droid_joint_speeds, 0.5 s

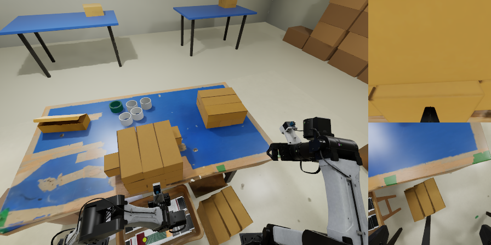R joints -13 76 98 -83 -7 -10, 276 -443 306, 49 1 -87, -1 -100 -2, 95. L joints -78 126 70 -39 -75 -94, 235 93 44, 94 23 -26, 23 -97 -4, 0. Camera -64 -18 861, 68 -3 -73, -3 -100 2

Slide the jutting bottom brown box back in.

[0.00, 0.00, 0.00, 0.00, 0.00, 0.00, 0.00, 0.06, 0.00, 0.01, 0.06, 0.00, 0.06, 1.00]
